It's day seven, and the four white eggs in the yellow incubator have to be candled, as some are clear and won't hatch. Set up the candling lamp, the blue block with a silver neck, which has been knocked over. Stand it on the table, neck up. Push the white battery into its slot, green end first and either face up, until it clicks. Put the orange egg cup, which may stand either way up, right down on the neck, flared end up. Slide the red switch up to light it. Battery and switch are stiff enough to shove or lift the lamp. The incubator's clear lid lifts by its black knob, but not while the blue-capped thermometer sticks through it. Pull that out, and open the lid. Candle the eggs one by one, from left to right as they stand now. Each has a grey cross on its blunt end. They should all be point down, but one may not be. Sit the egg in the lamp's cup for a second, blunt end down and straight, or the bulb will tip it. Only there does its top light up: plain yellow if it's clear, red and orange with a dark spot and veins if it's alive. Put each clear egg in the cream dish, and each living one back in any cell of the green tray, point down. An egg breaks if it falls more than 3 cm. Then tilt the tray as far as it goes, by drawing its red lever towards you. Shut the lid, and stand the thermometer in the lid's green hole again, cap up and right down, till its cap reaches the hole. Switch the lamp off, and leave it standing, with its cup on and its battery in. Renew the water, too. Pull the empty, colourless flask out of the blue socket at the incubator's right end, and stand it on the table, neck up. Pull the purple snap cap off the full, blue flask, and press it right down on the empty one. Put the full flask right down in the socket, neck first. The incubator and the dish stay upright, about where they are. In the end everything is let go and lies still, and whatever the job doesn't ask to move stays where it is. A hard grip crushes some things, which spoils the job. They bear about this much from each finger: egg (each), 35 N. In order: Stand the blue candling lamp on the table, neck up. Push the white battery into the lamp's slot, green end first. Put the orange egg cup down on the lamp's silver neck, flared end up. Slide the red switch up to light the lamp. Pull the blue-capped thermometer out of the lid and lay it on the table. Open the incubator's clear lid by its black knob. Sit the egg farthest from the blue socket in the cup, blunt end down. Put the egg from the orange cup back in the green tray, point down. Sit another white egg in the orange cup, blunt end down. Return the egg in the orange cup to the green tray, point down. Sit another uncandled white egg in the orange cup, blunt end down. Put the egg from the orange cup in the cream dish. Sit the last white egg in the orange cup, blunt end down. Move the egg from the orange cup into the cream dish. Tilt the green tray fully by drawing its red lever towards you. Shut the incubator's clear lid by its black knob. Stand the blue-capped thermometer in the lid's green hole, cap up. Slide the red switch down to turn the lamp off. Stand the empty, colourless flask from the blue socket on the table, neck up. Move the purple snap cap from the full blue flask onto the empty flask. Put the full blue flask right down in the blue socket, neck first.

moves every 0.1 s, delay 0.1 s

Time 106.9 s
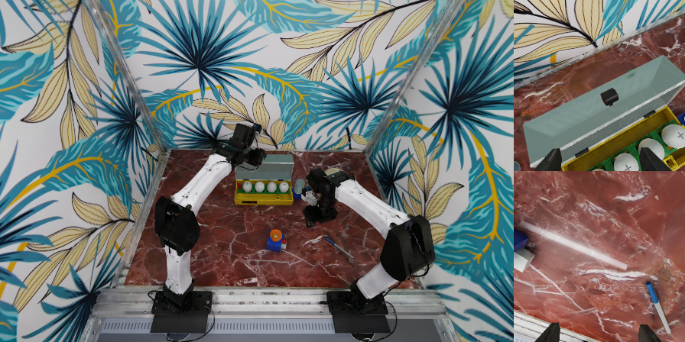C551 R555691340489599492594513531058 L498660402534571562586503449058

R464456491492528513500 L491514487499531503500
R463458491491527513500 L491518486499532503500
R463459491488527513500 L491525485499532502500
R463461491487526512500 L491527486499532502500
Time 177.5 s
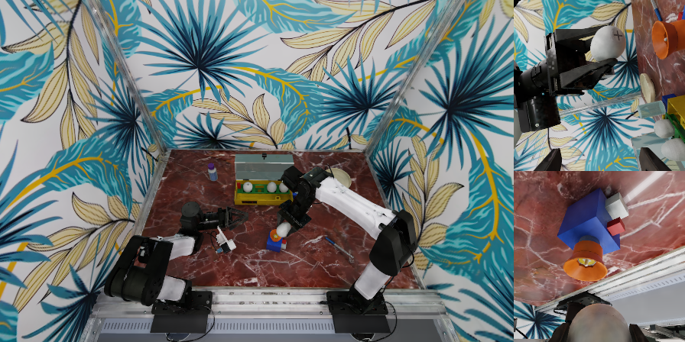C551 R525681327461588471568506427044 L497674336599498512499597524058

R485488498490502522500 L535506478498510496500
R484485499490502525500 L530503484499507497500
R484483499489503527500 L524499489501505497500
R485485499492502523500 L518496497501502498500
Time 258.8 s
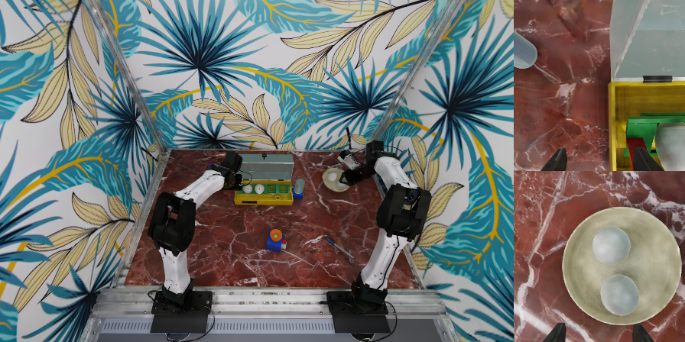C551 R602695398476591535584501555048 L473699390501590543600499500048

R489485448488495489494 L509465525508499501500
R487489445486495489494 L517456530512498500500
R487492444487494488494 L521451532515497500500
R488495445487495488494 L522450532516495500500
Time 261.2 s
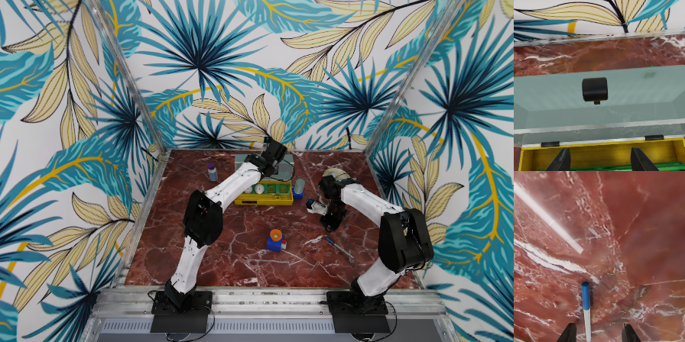C551 R576707342510599488565503576034 L510677405500571570600504496045

R503501486500500495500 L503481520511496495500
R504500486499500495500 L503483516509498495500
R504500487499500495500 L503486511507499495500
R504498489500501496500 L502490507504499496500
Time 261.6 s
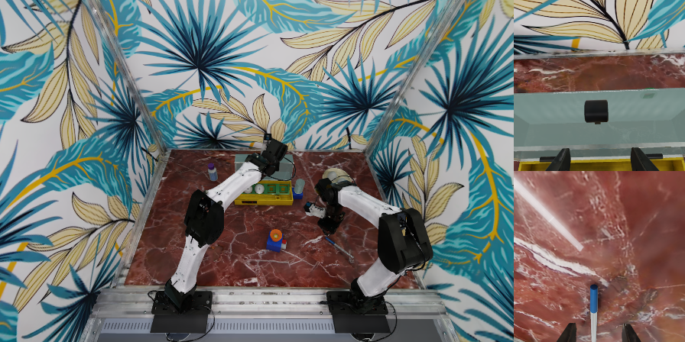C551 R575708340511599487563503577034 L510674409500566575600501499045

R506498490500501496500 L501494503
R507497491500501496500 L501497500
R507497492500501496500
R506496493501501496500
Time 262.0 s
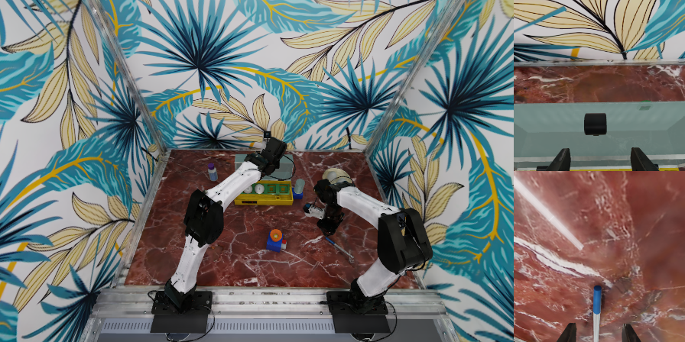C551 R575709339512598487564503577034 L510672410500564577600500500045

R506496492500501496500
R506497493500501497500
R505498495
R504499495
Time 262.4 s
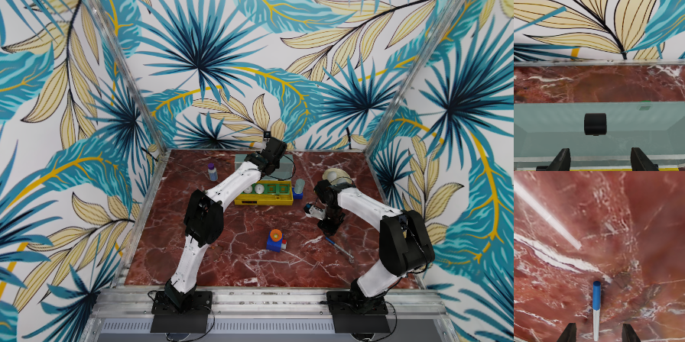C551 R576708338514598488564500577034 L510672410501564577600500500045

R502499496
R501500498
hold
hold
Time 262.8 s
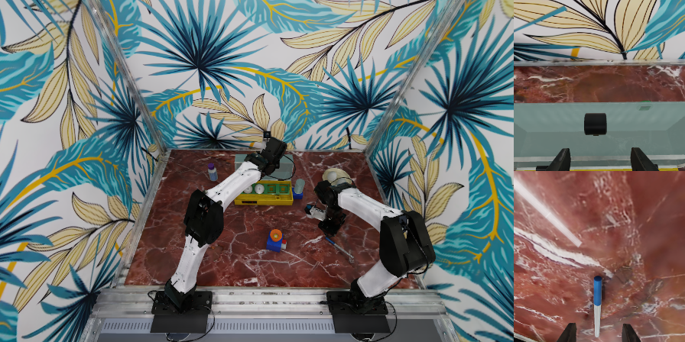C551 R577708337515598487564500577034 L510672410500564577600499500045

hold
hold
hold
hold
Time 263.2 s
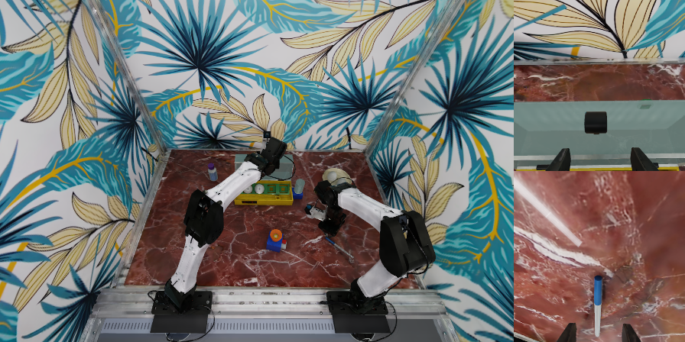C551 R577708337515598487564500576034 L510673410501565576600500500045

hold
R502508499 L498503507
R504515497 L496508513
R504522497 L495512518
R503523500502501501500 L496517519500499501500
R501518505503500501500 L500516515
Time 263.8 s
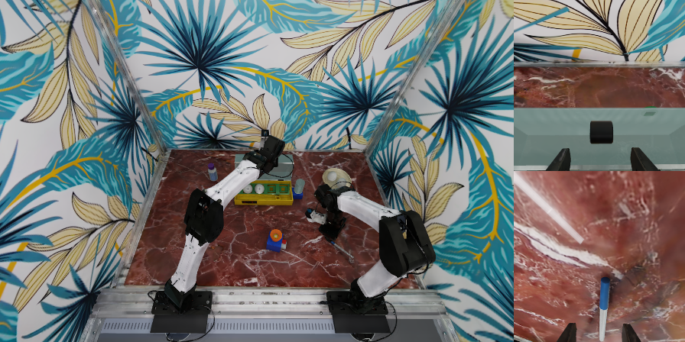C551 R578713334516598485565502576034 L508674414500565576600498501045

R500515507503500501500 L502513513
R500513507 L503509511
R501513505 L502507512
R501513504 L501508513
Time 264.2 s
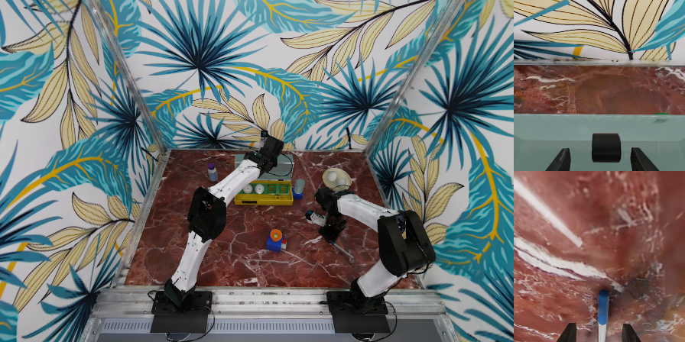C551 R578715334515598487565500576034 L508677416500565576600498502045

R500510504 L501507510
R500511504 L502506507
R501512503 L502504505
R502513502 L503503504
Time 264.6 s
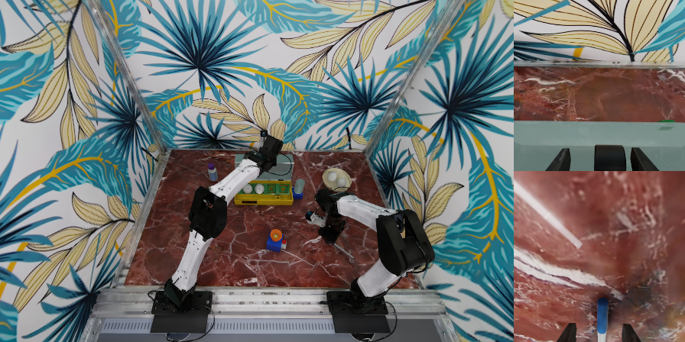C551 R578717334515598487565500576034 L508678417500565576600498502045

R501511503 L502503504
R501508504 L502503504
R500506504 L501503502
R500506503 L500502501
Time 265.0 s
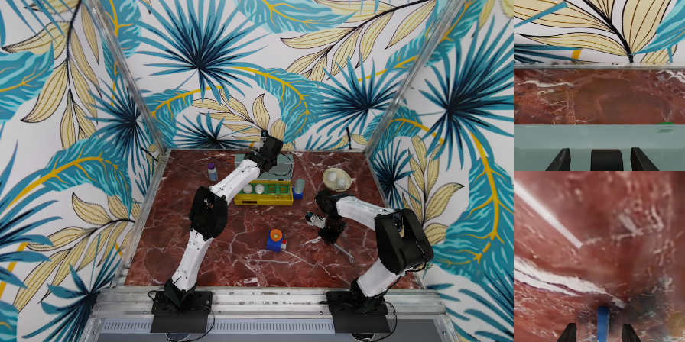C551 R578719334515598487566500575034 L509679418500565576600499501045

R501505503
R501505503
R501504502
R500503501
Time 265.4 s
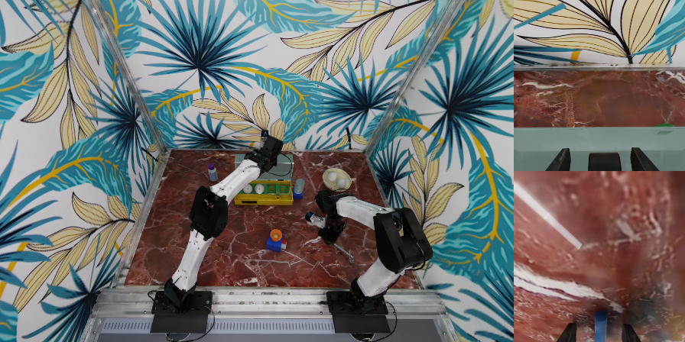C551 R579720335515598487565500576034 L509679419500564577600499500045

hold
hold
R500501500500500500492 L499501499500500500492
R500501501500500500492 L500501499500500500492
R500501500500500500483 L500501499500500501483
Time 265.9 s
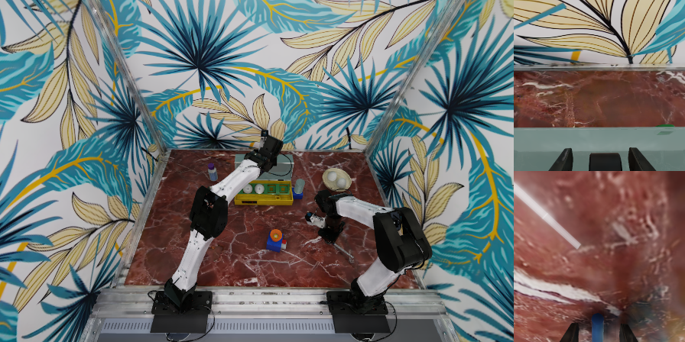C551 R579720335515598488565500576027 L509679419500564577600499501038

R499501499500500500483 L500499499500500500483
R499501499499500500486 L500498500500500500483
R499501499499500500490 L499498500500499501485
R499501498499500501492 L497498500500499501487
